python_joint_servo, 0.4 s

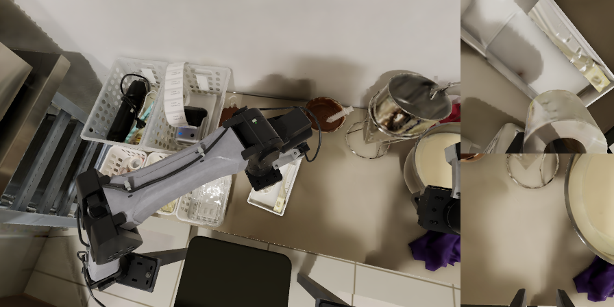R joints -8 70 70 -65 -3 -8, 273 -336 203, 41 0 -91, 0 -100 0, 26. L joints -48 126 117 -76 1 7, 296 -24 106, 4 -5 -100, -83 -56 0, 22. Camera 140 -34 671, 33 16 -93, 20 -98 -10
right.servo_j([-0.146, 1.215, 1.214, -1.141, -0.046, -0.132])
right.gripper.move(0.026)
left.servo_j([-0.837, 2.207, 2.046, -1.335, 0.022, 0.125])
left.gripper.move(0.022)

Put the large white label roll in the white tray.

right.gripper.move(0.027)
left.servo_j([-0.860, 2.206, 2.016, -1.292, 0.025, 0.107])
left.gripper.move(0.015)
